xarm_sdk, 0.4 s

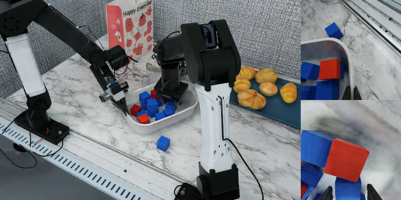R 303 -38 44, 21 0 -98, 0 -100 0, 44. L 158 64 64, -25 -74 -63, -83 50 -26, 6. Camera -366 -326 658, 67 38 -64, 49 -87 0
right.set_servo_cartesian([302.8, -37.9, 43.5, 180.0, -12.0, 0.1])
right.set_gripper_position(391)
left.set_servo_cartesian([158.1, 63.6, 64.2, -157.5, -47.3, -138.0])
left.set_gripper_position(51)

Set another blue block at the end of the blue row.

right.set_servo_cartesian([302.2, -37.0, 32.1, 179.8, -11.7, 0.1])
left.set_servo_cartesian([157.9, 63.3, 64.2, -157.5, -47.3, -138.1])
left.set_gripper_position(7)
